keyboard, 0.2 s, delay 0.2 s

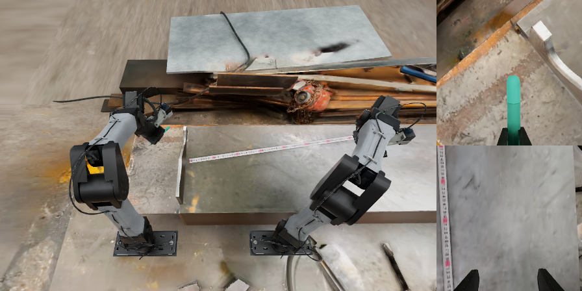R 521 695 365, 53 85 3, 4 1 -100, 53. L -223 785 487, 24 91 33, 78 2 -62, 10. Camera 871, 1 87 49, 100 -1 0

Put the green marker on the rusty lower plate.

L> a3 f19 e1 x10
